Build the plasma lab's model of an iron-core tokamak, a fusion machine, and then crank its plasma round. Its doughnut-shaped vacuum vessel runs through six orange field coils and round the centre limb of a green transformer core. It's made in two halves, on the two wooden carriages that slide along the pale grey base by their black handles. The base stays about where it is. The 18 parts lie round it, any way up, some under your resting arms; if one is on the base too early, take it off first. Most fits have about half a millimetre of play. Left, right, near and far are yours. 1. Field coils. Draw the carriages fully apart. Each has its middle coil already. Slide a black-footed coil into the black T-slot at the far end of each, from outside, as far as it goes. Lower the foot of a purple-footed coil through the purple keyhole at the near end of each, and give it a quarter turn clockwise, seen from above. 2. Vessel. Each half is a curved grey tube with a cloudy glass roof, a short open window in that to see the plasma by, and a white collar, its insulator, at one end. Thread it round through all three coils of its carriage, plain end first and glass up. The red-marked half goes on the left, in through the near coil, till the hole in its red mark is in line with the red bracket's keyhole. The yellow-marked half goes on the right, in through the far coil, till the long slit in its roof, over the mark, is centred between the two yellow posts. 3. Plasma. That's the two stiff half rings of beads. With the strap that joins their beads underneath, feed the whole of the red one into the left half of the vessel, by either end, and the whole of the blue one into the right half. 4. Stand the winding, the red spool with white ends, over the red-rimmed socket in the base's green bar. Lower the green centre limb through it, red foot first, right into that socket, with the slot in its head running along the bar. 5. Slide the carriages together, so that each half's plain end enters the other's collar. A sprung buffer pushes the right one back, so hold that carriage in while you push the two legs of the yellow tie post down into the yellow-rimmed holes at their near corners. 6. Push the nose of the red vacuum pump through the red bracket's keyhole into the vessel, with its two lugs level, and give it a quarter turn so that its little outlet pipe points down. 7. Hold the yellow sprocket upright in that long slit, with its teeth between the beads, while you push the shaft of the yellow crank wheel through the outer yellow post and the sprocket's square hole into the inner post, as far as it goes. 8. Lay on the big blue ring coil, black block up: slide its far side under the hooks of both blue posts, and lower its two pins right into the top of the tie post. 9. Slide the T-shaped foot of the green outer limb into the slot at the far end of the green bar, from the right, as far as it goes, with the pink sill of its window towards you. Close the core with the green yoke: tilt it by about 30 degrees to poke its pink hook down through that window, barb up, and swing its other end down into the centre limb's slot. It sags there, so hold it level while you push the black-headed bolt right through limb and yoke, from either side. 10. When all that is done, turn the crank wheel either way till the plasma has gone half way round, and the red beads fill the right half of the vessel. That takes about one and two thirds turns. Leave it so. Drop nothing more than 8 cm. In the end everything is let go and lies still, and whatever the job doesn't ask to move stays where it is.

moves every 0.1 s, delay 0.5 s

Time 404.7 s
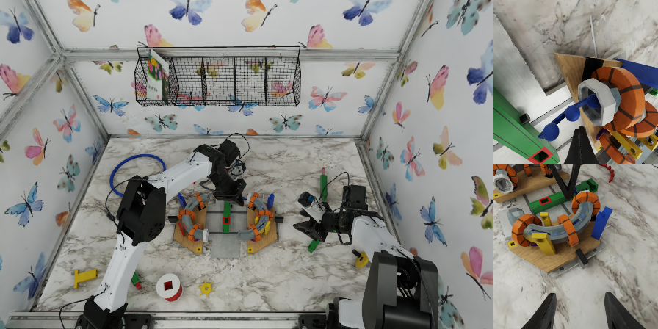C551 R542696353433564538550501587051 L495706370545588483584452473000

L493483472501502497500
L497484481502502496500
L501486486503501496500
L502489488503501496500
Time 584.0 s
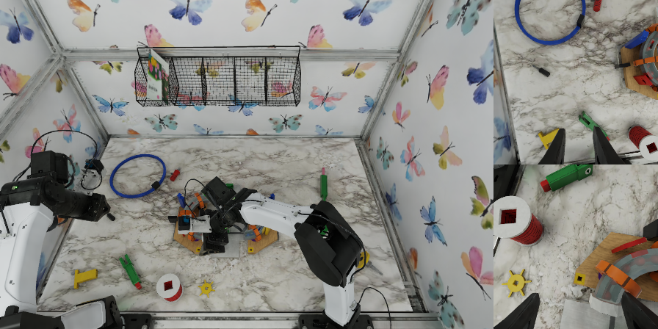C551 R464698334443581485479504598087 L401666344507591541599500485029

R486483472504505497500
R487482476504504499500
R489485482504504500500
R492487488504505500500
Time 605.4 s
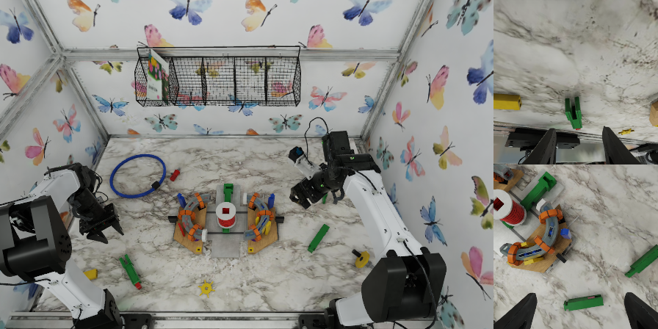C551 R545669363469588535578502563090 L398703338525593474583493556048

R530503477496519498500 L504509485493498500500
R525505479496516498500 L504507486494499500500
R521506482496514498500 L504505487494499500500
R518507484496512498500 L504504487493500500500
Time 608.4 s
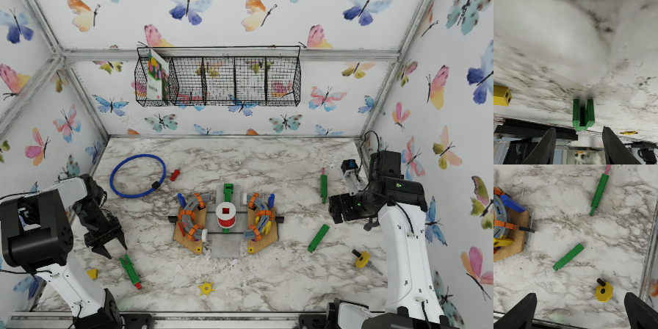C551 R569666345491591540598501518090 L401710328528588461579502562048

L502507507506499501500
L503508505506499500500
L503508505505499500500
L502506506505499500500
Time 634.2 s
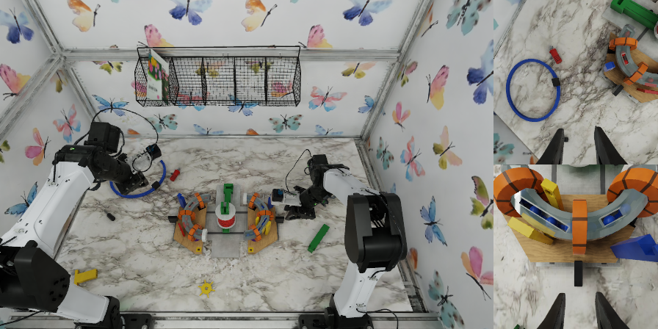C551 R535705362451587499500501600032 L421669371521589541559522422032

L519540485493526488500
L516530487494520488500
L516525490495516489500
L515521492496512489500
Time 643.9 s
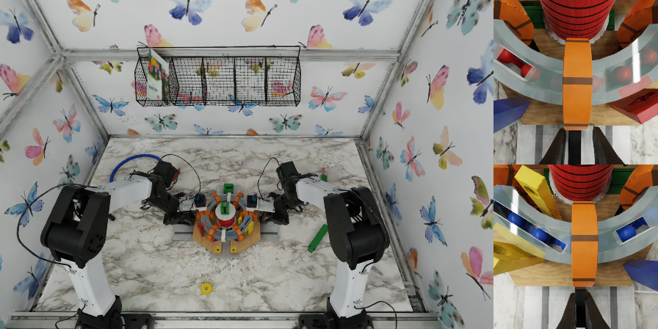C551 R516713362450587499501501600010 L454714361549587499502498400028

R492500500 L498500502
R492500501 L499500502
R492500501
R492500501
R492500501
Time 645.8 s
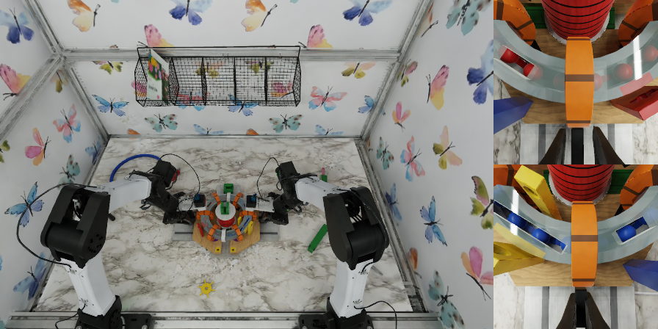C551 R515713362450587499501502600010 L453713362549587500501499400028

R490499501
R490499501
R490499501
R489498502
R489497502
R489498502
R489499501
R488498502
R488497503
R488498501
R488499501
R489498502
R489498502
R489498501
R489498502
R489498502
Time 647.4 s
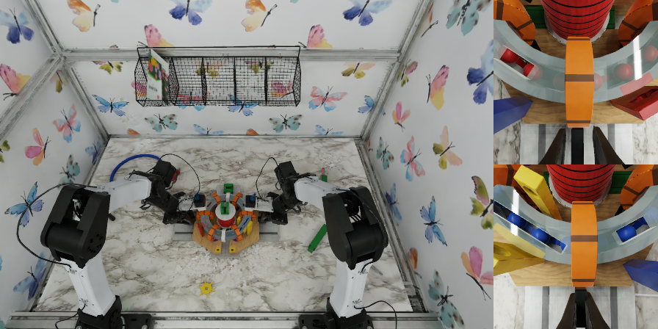C551 R514713362451587499501502600010 L453713362549587500501499400028

R489498502
R489497502
R489498502
R489498502
R489498502
R489497502
R489498502
R488497502
R487497503
R487497502
R487498501
R487498502
R487497502
R487497502
R487498501
R487498501
R487498501
R487498501
R487498501
R487498501
R487498501
R487498501
R487498501
R488498501
R489498501
R488498501
R488498501
R488498501
R488498501
R489498501
R488498501
R488498501
R488498501
R488498501 L499498500
R488498501 L498497500
R488498501 L495492500
R488498501 L492487500
R488498501 L483482498501499502520
R488498501 L477479496501499504520
R488498501 L466482491501497509510
R488498501 L459486487502496514500
R488498501 L464491487501497514500
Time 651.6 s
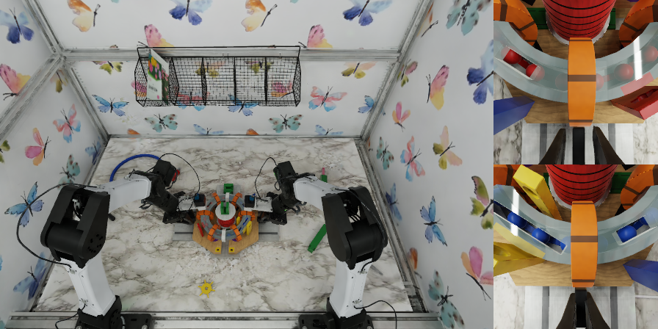C551 R514713362451587499501502600010 L453713362549587500501499400028

R488498501 L461498481499497516500
R488498501 L458504477498496518500
R488498501 L456505475498495518500
R488498501 L454503474498495519500
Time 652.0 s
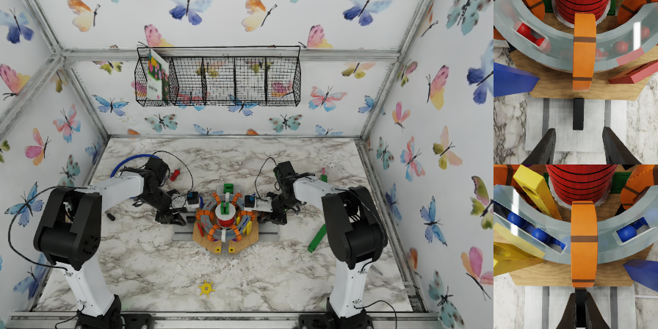C551 R514713362451587499501502600010 L446710362545589501505499400048

R488498501 L453501475498495519500
R488498501 L455501475498495519500
R488498501 L454500472497496520500
R488498501 L454499470497496520500
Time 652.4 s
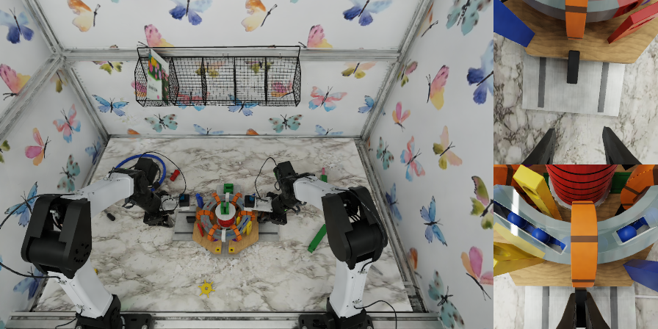C551 R514713362451587499501502600010 L433710358529596503511499401048

R488498501 L456499470497496520500
R488498501 L456498467496496520500
R488498501 L456497466495496521500
R488498501 L457497467495496520500
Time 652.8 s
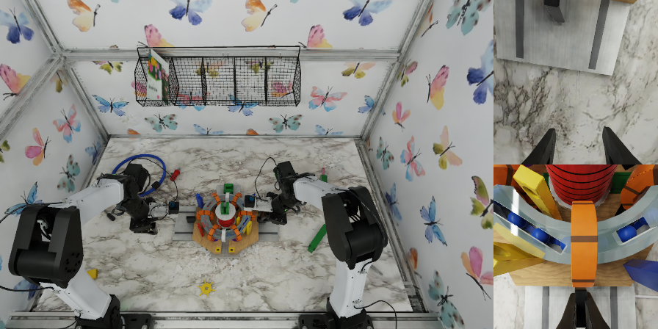C551 R514713362451587499501502600010 L421710352513599503517501401048

R488498501 L457495465495496520500
R488498501 L457494463494496521500
R488498501 L460494463494497520500
R488498501 L460492461493497521500
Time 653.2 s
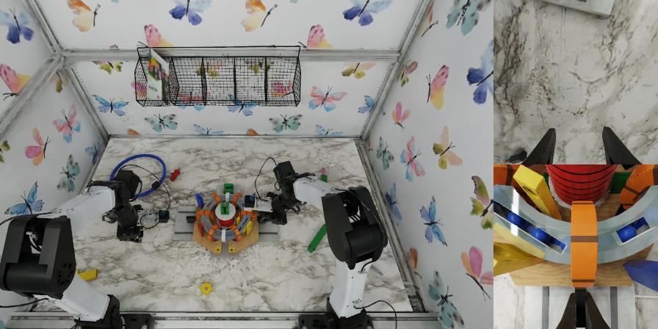C551 R514713362451587499501502600010 L409710345495600501522502403048

R488498501 L461492461493497520500
R488498501 L463491462493497520500
R488498501 L474493471494499515500
R488498501 L477495474494500513500
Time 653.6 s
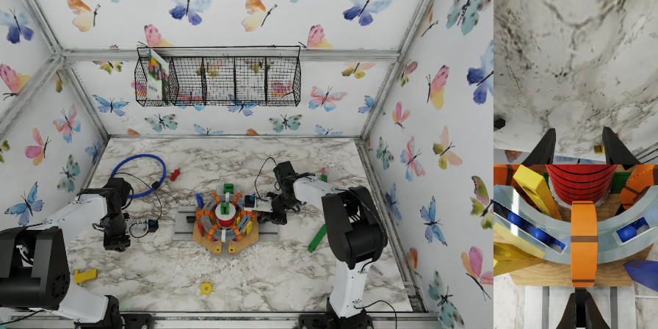C551 R514713362451587499501502600010 L397709337478597497527503404048

R488498501 L479497476494500511500
R488498501 L479498476494499511500
R488498501 L482498479495500510500
R488498501 L485500484497500508500
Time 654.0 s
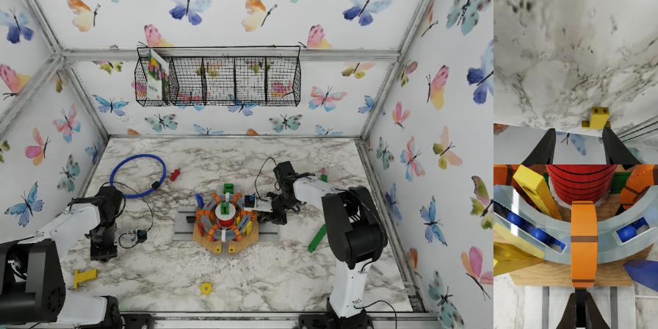C551 R514713362451587499501502600010 L388708329464593492531504405048

R488498501 L487502487498501506500
R488498501 L488503490499501505500
R488498501 L489504491499501504500
R488498501 L492502493499501504500
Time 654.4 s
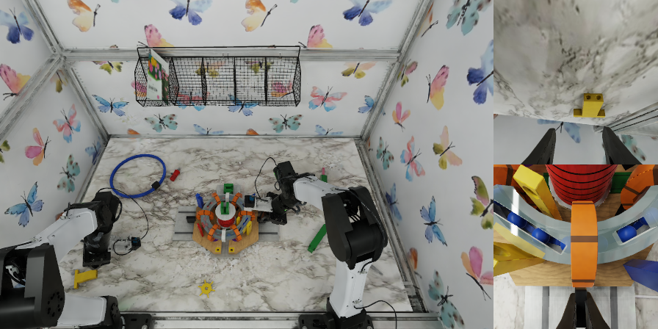C551 R514713362451587499501502600010 L383707324457589487532502405048

R488498501 L492503494499501504500
R488498501 L493504494499502503500
R488498501 L493503492498501503500
R488498501 L494502492498501503500
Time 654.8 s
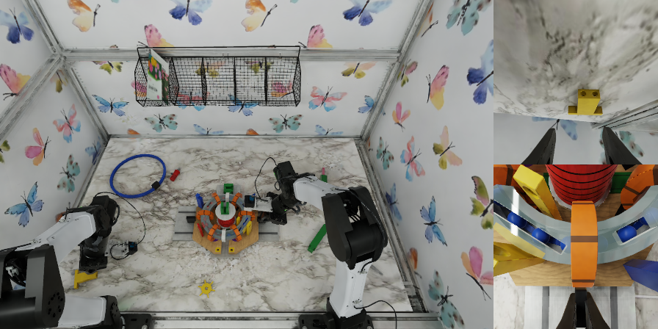C551 R514713362451587499501502600010 L381709321454588486533502406048

R488498501 L495500493498501503500
R488498501 L496500493498501503500
R488498501 L496500492498501503500
R488498501 L496500492497501503500
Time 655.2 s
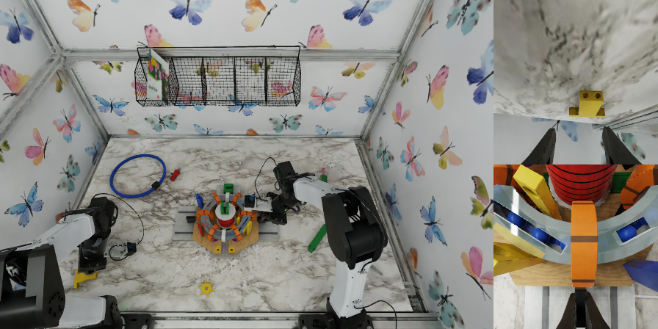C551 R514713362451587499501502600010 L379710321453587486533503406048

R488498501 L497499493498501502500
R488498501 L498498497
R488498501 L499498497
R488498501
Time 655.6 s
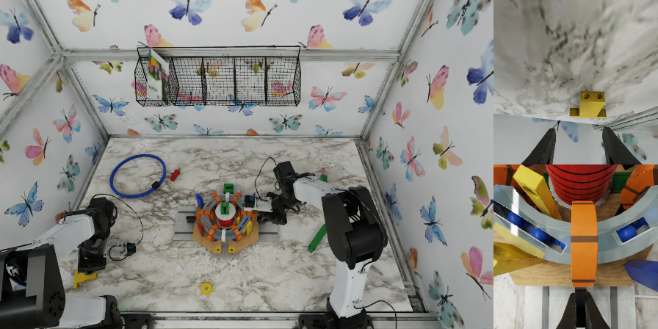C551 R514713362451587499501502600010 L379710321453587487532503405048

R488498501
R488498501
R488498501
R488498501 L500504497
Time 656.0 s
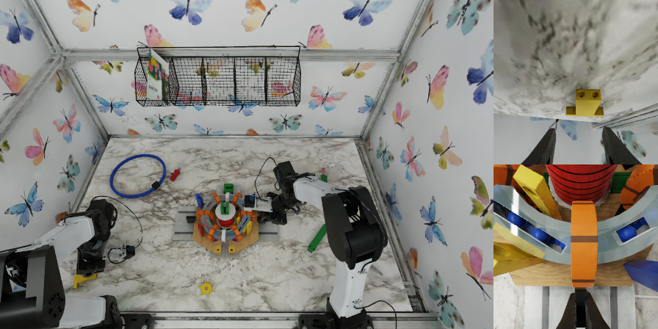C551 R514713362451587499501502600010 L378710320451586486531502405048

R488498501 L500508496
R488498501 L499513495
R488498501 L498515498
R488498501 L497516500502499500500
R488498501 L496514503
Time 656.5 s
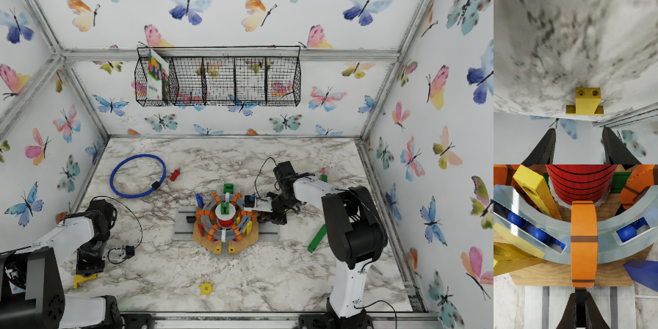C551 R514713362451587499501502600010 L378710319451586486531502405048

R488498501 L495512505
R488498501 L495511505
R488498501 L495510505
R488498501 L496510504
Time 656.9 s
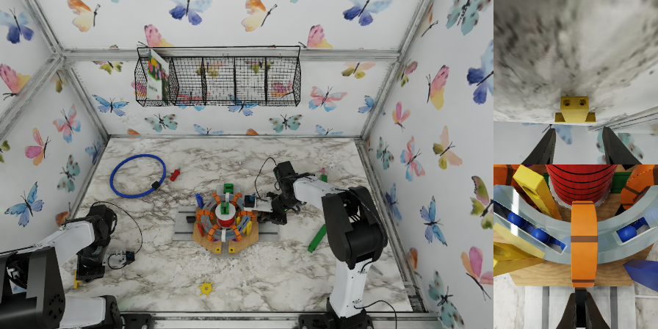C551 R514713362451587499501502600010 L378714316451586484532500405048

R488498501 L496510504
R488498501 L497507504
R488498501 L498505504
R488498501 L498503505
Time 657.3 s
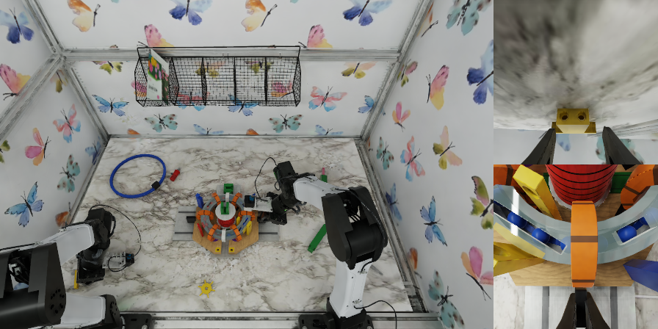C551 R514713362451587499501502600010 L377717315452586484533501406048

R488498501 L499502504
R488498501 L499502503
R488498501 L499502503
R488498501 L499502503
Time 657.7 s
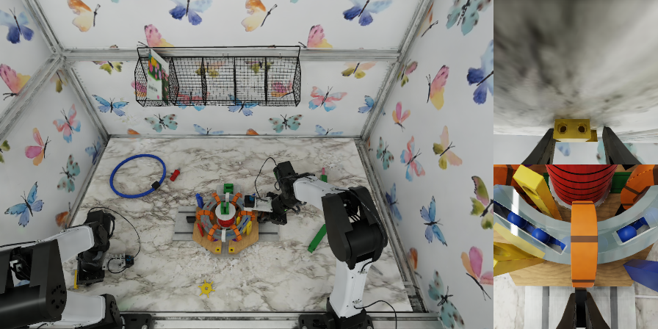C551 R514713362451587499501502600010 L376719315452586484533501406048

R488498501 L499501502
R488498501 L500501502
R488498501 L500501502
R488498501 L500501502500500500460
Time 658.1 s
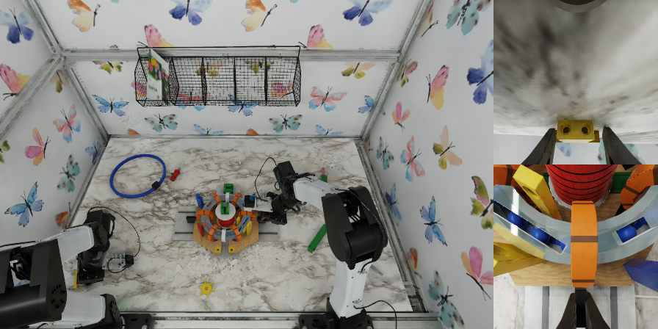C551 R514713362451587499501502600010 L376719316451586485532501405048

R488498501 L500501502500500500460
R488498501 L500501502500500500472
R488498501 L500501502500500500475
R488498501 L500501502500500500475
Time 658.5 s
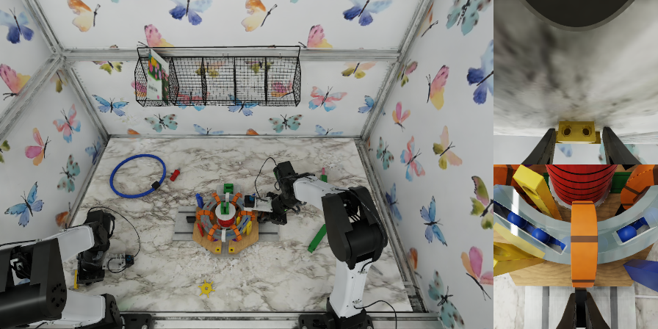C551 R514713362451587499501502600010 L376719316451586485532501405048

R488498501 L500501501500500500475
R488498501
R488498501
R488498501
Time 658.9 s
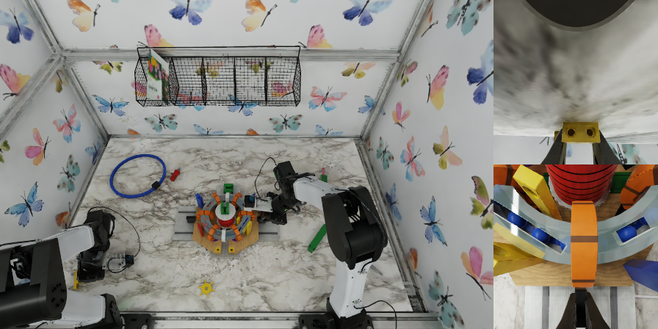C551 R514713362451587499501502600010 L376719316451586485532501405026

R488498501
R488498501
R488498501
R488498501
R488498501
R488498501 L500499502
R488498501 L500497501
R488498501 L500491502
R488498501 L500485502
R488498501 L500470506501499501490
R488498501 L500458510503499502490
R488498501 L502444512505498503490
R488498501 L505437510505497503490
R488498501 L511441510507495505490
R488498501 L514448511509494506490
R488498501 L519465515513492506490
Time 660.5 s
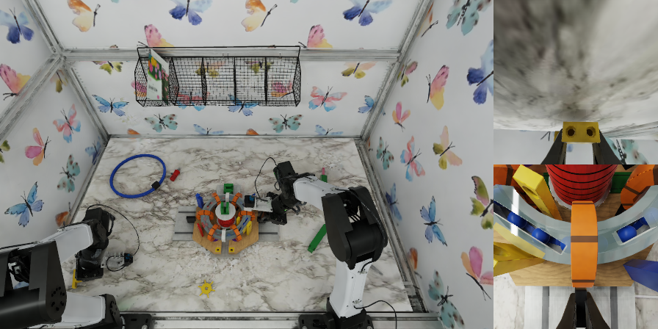C551 R514713362451587499501502600010 L375715317451586485532502405026

R488498501 L521475521518489507490
R488498501 L524482528523488506490
R488498501 L526484533527487505490
R488498501 L517488525521489504490
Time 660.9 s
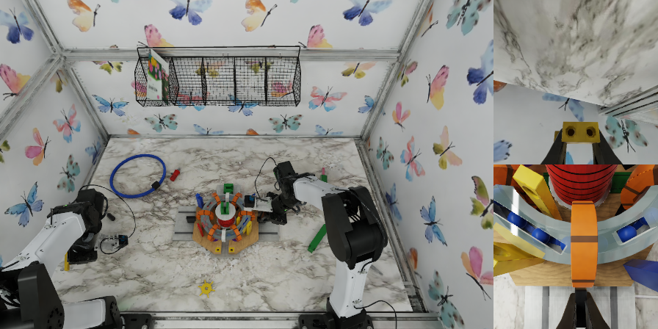C551 R514713362451587499501502600010 L377696325447585494533514407026

R488498501 L520488527523489502490
R488498501 L524487530525489501490
R488498501 L520488527522491501490
R488498501 L525487529524491499490
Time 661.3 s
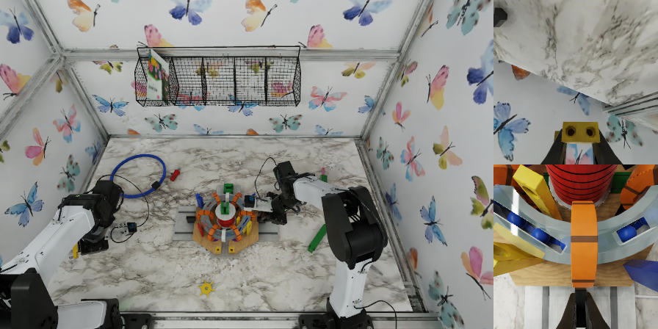C551 R514713362451587499501502600010 L385690332443582505537531412026

R488498501 L528486529527490498490
R488498501 L524487525523492498490
R488498501 L529487525525492496490
R488498501 L532486525526491494490
